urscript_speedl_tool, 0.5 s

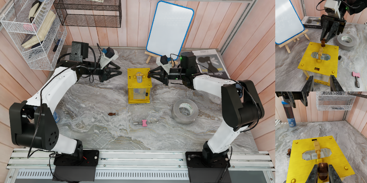R 82 642 518, -95 23 19, 18 -5 98, 14. L -72 581 485, 88 40 27, 29 1 -96, 25. Camera 839, 2 84 54, 100 -2 0

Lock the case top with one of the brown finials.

speedl(in_tool([0.009, 0.028, -0.002, 0.23, 0.01, -0.09]), a=5) # right
rq_move(255) # right
speedl(in_tool([0.000, 0.000, 0.000, 0.00, 0.00, 0.00]), a=5) # left
rq_move(185) # left
